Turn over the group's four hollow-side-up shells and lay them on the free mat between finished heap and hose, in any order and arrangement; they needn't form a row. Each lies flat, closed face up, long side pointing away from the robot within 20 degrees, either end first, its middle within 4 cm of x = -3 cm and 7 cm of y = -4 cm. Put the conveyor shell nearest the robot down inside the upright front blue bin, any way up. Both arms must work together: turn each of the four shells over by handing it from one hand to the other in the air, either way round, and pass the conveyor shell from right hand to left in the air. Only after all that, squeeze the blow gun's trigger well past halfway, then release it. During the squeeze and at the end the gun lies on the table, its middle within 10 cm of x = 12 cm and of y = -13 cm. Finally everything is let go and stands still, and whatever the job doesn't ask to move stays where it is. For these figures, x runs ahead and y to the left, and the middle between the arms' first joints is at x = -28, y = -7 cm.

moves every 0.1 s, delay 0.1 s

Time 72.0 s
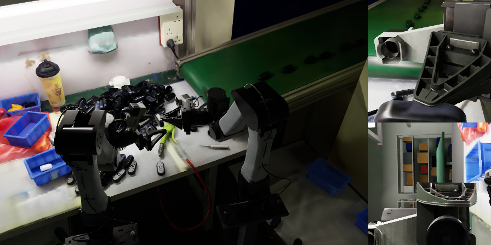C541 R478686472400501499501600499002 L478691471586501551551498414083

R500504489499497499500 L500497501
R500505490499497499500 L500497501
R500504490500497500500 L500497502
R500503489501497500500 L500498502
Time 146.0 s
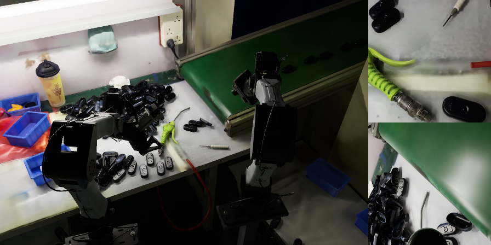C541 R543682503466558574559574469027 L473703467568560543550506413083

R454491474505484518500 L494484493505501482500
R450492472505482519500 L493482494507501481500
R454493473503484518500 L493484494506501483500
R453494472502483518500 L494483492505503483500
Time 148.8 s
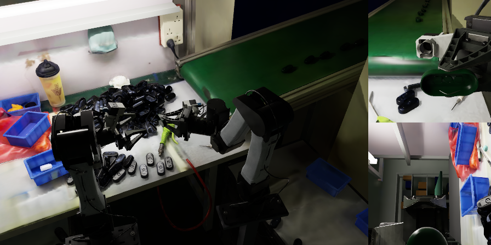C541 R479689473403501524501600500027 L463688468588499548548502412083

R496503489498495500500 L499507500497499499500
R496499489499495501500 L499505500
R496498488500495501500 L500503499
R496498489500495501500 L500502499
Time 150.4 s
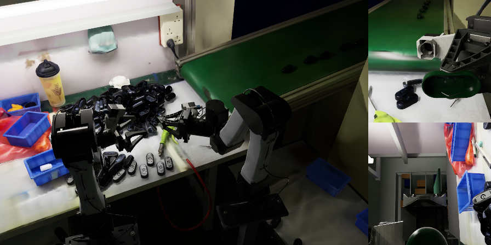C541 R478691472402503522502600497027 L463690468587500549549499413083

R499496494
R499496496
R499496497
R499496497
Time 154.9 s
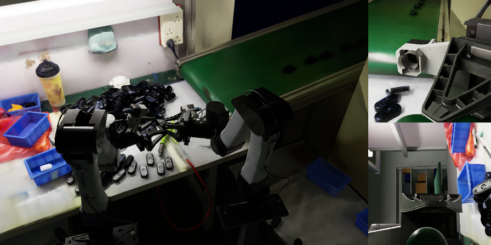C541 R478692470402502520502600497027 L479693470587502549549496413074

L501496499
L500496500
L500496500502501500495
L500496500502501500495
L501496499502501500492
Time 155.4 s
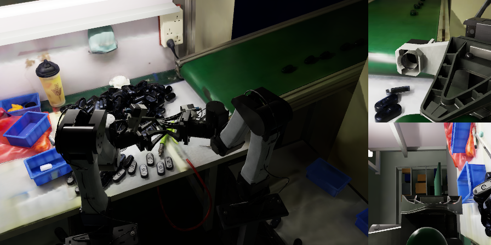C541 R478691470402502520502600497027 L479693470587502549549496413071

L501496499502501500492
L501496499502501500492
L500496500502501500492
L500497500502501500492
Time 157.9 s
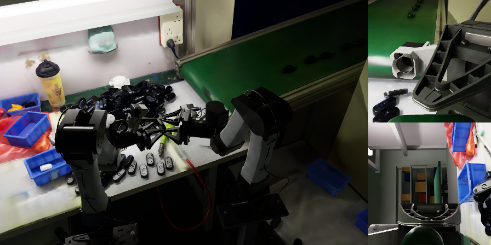C541 R478691470402502519502600497056 L480692470588501548548497412056

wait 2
R511501499 L487499497
R522501497 L474499491
R524499496499502497500 L468500488494495501500
R520495496500502494500 L470501483488493502500
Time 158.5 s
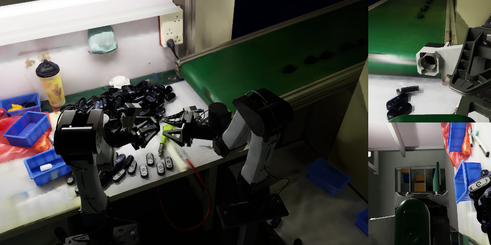C541 R481693469402504520503600495056 L473691471585501553553496415056

R515494497502502492500 L473501482487490503500
R513492500505503491500 L474500485489489504500
R511491506506504490500 L474502488489487505500
R508485513508505489500 L473502493489486506500
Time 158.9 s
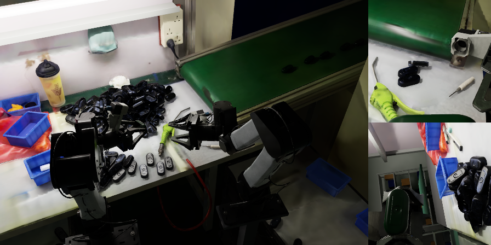C541 R487697466404519520516598486056 L463692466578515561563479425056

R506482520510506488506 L471497498490485507500
R504483524511507486506 L469493501491484508500
R502485526511508485508 L468493501491484509500
R501487526510508484505 L467494501489485509500
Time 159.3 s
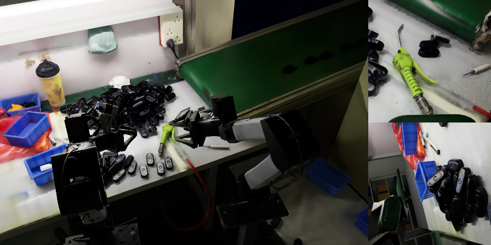C541 R489697469410536523533593484064 L452693463564532570577467445056

R499488525510507483507 L467496501488485509500
R497490523509506482505 L467496501488485509500
R497493523508505481507 L467496500488485509500
R498494523507505481505 L466496499487485509500
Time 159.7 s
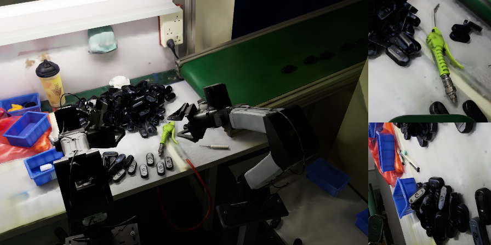C541 R488696472418550527548587485071 L443693462551547572585463463056

R497493524507505481506 L466497499485485508500
R497493523507505481500 L466500498484485508500
R497494522507505480506 L465503498483485507500
R498495521506505480505 L465503497482485507500
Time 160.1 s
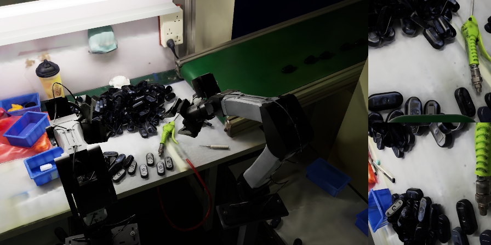C541 R487697477432568528567573485080 L432692461534565568593465487056

R498495522506504480506 L465503497481485506500
R499495522506504480500 L464503497481485506500
R499495522507503480500 L464504496480485506500
R499495521507503480500 L464504495480485505500
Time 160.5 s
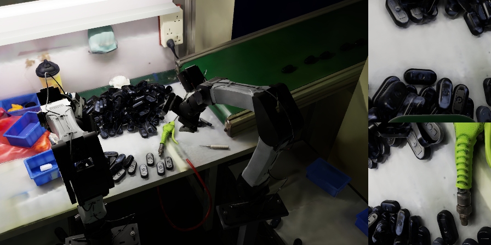C541 R486698480446579528579559485085 L423692460523578558595469505056

R499495520507502480500 L464504495480484505500
R499496520506502480500 L464503494479484505500
R499497520506502480500 L465504494479485505500
R499497520506501481500 L464505494479485505500
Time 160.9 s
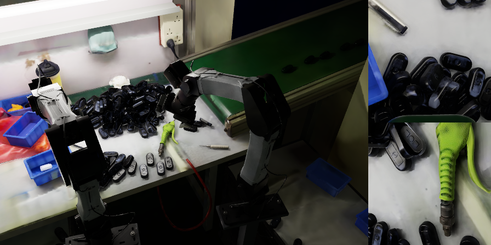C541 R485700484466590529591539486085 L411692458510591540593477528056

R499498519506501480500 L464505493478485505500
R499498518506500480500 L463505492478485505500
R499499517507500480500 L463506492478485505500
R500500517507500480500 L463506491478485504500
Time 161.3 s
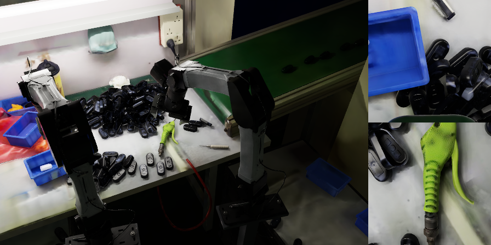C541 R485702486485595528598519489085 L400693457503598519589489545056

R501501516506500483500 L463511492483489503500
R501502515506500486500 L464513493489493503500
R501502512506500489500 L470514491493496502500
R501500510505500491500 L477511493495499501500
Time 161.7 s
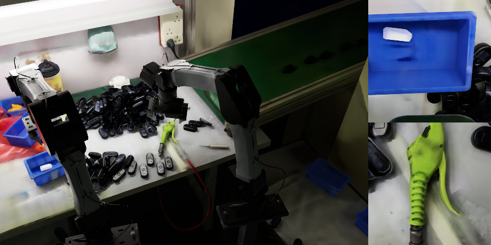C541 R484704489497596529599506491085 L390696456500600507584496554056

R501498509504501493500 L484509496496501501500
R500500509504501495500 L490511498497501500500
R499501508504501497500 L495513499
R499502507504501498500 L498514499
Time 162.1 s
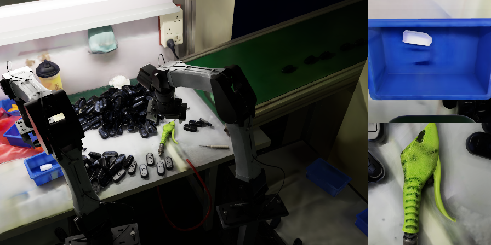C541 R485706490502595530600500491085 L385697455499600505583498556056

R498503507504501498500 L500517497497501499500
R500506506503501498500 L502520495496501498500
R501509505502501497500 L504522493495501497500
R502510504502501496500 L504521492495501497500
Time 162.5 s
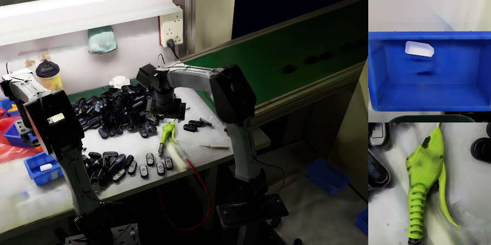C541 R483706491501595532600502491085 L384699456497600507583499556056

R504510503501501496500 L504518492495501497500
R504508502501501496500 L505515492495501497500
R504506502502501496500 L504513493495501497500
R504505502502501497500 L504513493495501497500
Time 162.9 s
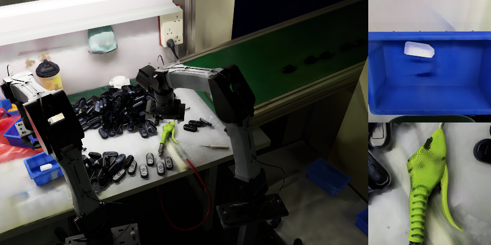C541 R483707491501595532600502492085 L384701456497600507583499556056

R504505502502501496500 L504513493495501497500
R505504501501502496500 L504513493495501497500
R504503502502502497500 L504513493495501497500
R504503502502502497500 L504512494496501498500
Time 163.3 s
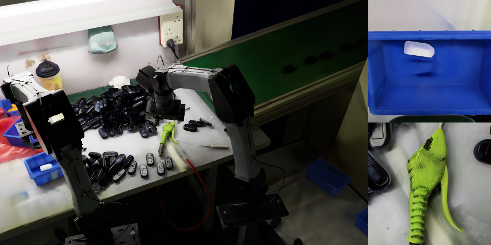C541 R483708492501595532600502492085 L384701455498600506583499555056

R504504502501502497500 L503507496497501499500
R504504502501502497500 L501502498
R504503502501502497500
R504504502501502497500
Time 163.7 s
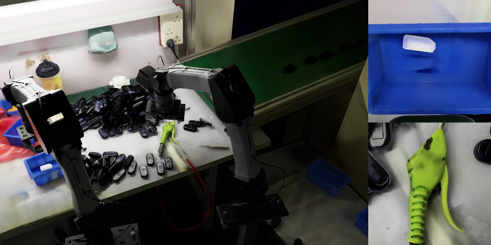C541 R483708492501595532600502492085 L385704454499600503584499555056

R504503502502502497500
R504503502501502497500
R504504502501502497500
R504504502502502497500 L499511498
R504504502501502497500 L497521496
R504504502501502497500 L496533494
R504503502501502497500 L496538493
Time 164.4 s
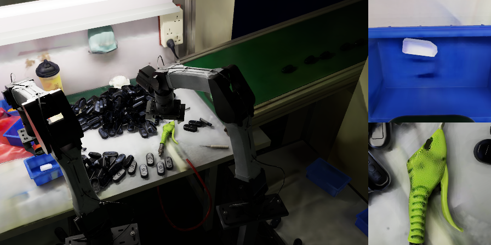C541 R483708492501595532600502492085 L384708454499600503584499554056

R504503502501502497500 L498532493499499499500
R504503502502502497500 L500528495
R504503502502502497500 L499523498
R504503502501502497500 L499522498
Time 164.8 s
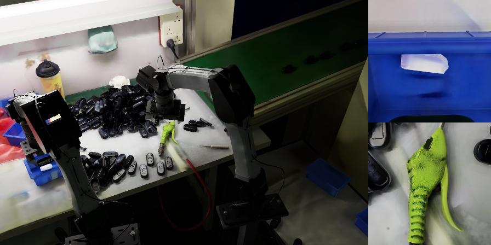C541 R483708492501595532600502492085 L383719452499600503584499555056

R504504502501502497500 L500520498
R504503502501502497500 L500516498
R504503502501502497500 L499509499
R504503502502502497500 L499507499
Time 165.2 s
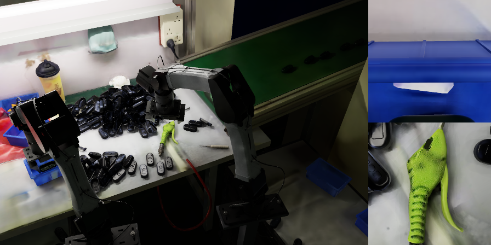C541 R483708492501595532600502492085 L384725452499600502584499555056

R504503502502502497500 L498508500
R504503502501502497500 L499510499
R504504502501502497500 L500510498
R504504502501502497500 L500509499
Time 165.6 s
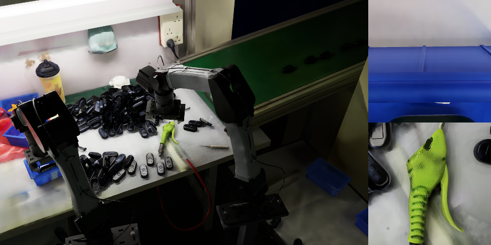C541 R483708492501595532600502492085 L384728452499600502584499555056

R504503502501502497500 L499507499
R504503502501502497500 L499505499
R504503502501502497500 L499503499
R504503502502502497500 L499502500
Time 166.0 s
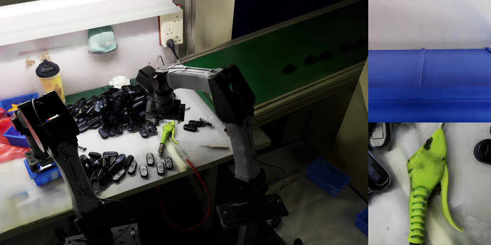C541 R483708492501595532600502492085 L384730452499600502584499555056

R504503502502502497500 L498501500
R504503501501501497500
R503503501501501497500
R503503501501501497500
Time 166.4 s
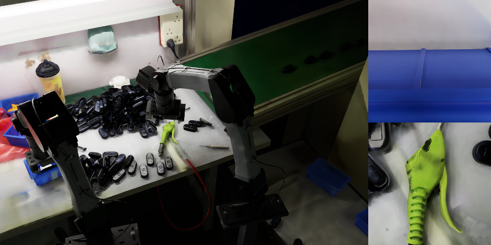C541 R483708492502595532600501492085 L384730452499600502584499555056

R503503501501501497500
R503503501501501497500
R503503501501501497500
R502502500
hold
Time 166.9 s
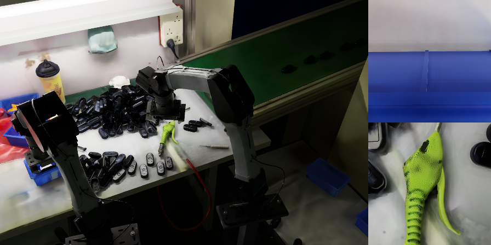C541 R484708492503594533600499491085 L383730452499600502583499555056

hold
hold
hold
hold
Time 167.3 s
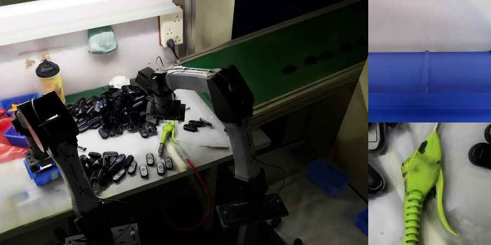C541 R484708492504594533600498492085 L383730452499600503583499555056

hold
L501501500500500500514
L501501500500500500514
L501500500500500500508
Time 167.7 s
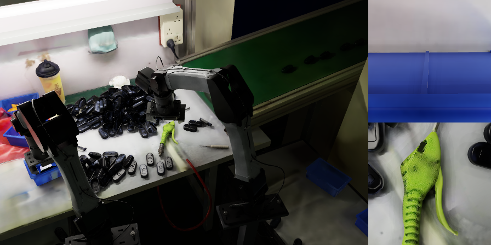C541 R484708492505594533600498491085 L383730452499600503583499555069

hold
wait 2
R502509503 L499492502502500501500
R503518506500501501500 L497484504504500503500
R503532508 L496476505506500505500
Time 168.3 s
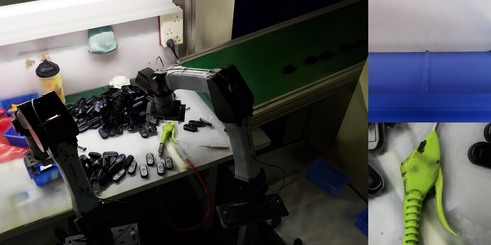C541 R484709492504594534600499491085 L383730452499600503583499555069

R505542508 L495469507508500507500
R505532505 L495470506508500507500
R506532506498500499495 L497463504506500505500
R502533511500500500495 L498456502505500504500
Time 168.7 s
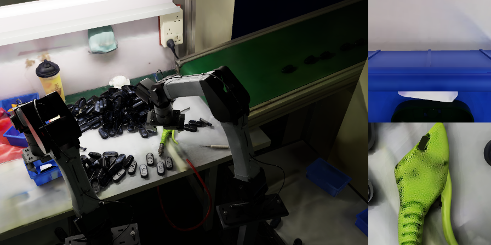C541 R483721493504594534600499491084 L382725453495600507583500555069

R504527509 L497460505505500504500
R506522504 L491450511508500506500
R504511505 L492446510507500506500
R502508507 L493445509507500506500
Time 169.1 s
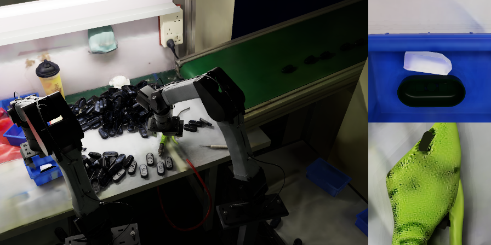C541 R483729494505594533600498491081 L384716451497600505583500555069

R503509505 L492450509507500506500
R504509504 L494455508507500506500
R504507504 L495461506506500505500
R503506504 L496463506506500505500
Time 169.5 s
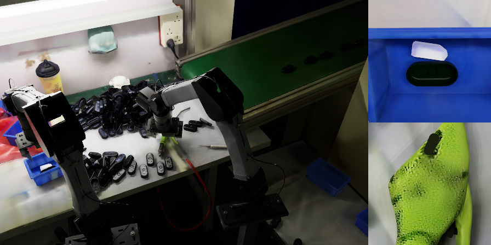C541 R482730495505594533600498491081 L383708452495600507583500555069

R503505504500499500500 L496465506506500505500
R503504504 L496468505506500505500
R503504503 L496475505505500504500
R503504503 L496481505504500503500
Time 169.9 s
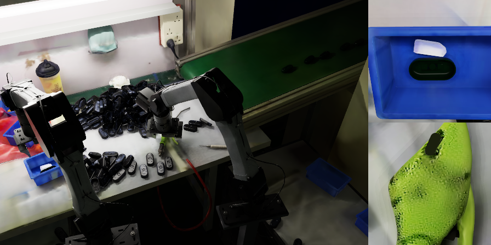C541 R482731495505594533600498491081 L383704452495600508583500555069

R503504503 L496486505503500502500
R503503502 L497489505
R503503503 L497490504
R503503503 L497490504
R503503503 L497490504
R503503503 L497490504
R503503503 L497490504
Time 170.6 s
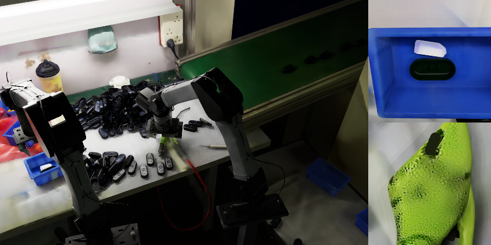C541 R482731495504594534600499491081 L382703453494600508583500555069

R502503502 L497490504
R503502502 L497490504
R502501502 L497491503
R502501502 L499494501
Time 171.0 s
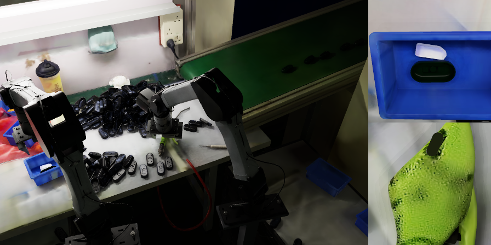C541 R482731495504594534600498492081 L382702454493599510583501555069

R502501502 L500496500
R502501502 L500497499
R502501502 L500497499
R502501502 L500497499
R502501501 L500497499
L500497499
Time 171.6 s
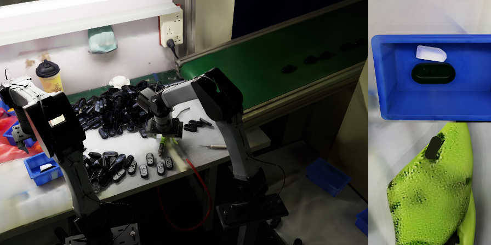C541 R482731495504594534600498492081 L381702454493599510583501555069

L500497499
L500497500
L500497500
L500497500
L501497500
L500497500
R501501500499499500495 L500497500
R501500500499499500495 L500497501
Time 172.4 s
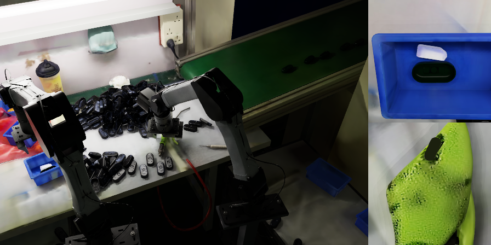C541 R482731495504594534600499492080 L381702453493599509583501555069

R501500499499500500492 L500498500
R501500499500500500492 L500498500
R501500499500500500492 L501498500
R502500499500500499492 L501498500
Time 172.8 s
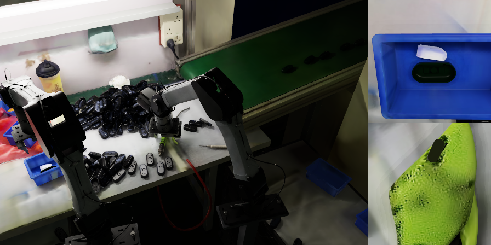C541 R482732496503594534600500492068 L381701453493599510583501555069

R503500499500500499492 L500498500
R503500499500500499492
R503500498499500499492 L501498500
R503500498499500499492 L501498500
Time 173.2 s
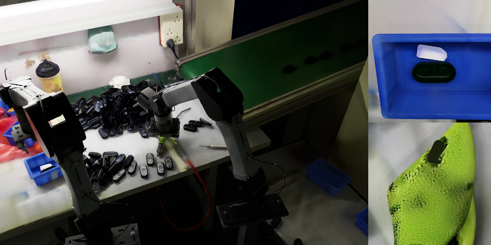C541 R482732496503594534600500492056 L381701453493599510583501555069

R502500498499500499492
R502500498499500499492 L501498500
R502500498499500499492 L500498500
R502500498499500499492
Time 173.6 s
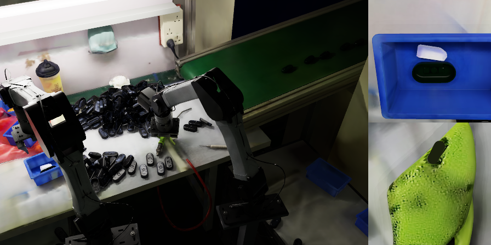C541 R482732496503594534600500492047 L381701453493599510583501555069

R502500498499500499492
R502500498499500499492
R502500498500500499492
R501500499500500499492
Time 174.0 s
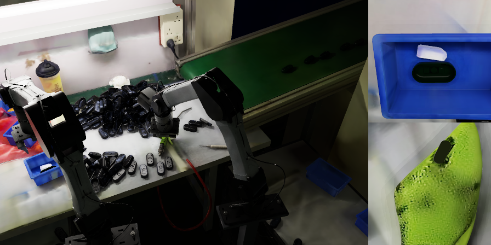C541 R482732496503594534600500492036 L381701453493599510583501555069

R501500499500500499492
R501500499500500499495
R501499499500500499506
hold
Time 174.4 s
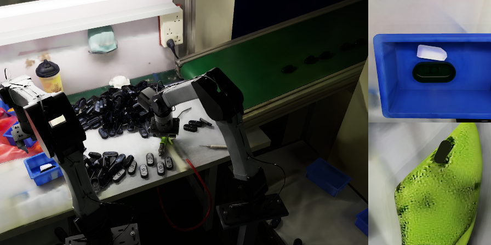C541 R482732496503594534600500492036 L381701453492599510583501555069

hold
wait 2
R500499499500500499540
R500499499500500499540
R495500500500499502524
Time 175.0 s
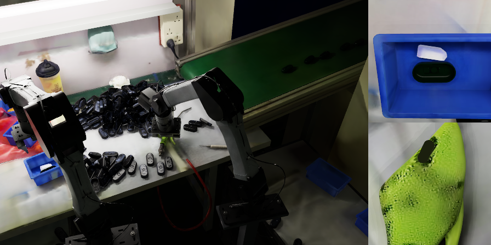C541 R484731496506594534600496491064 L381701453492599510583501555069

R492501499499499503500
R492501498499499503500
R492501498499499503500
R492501498499499503500
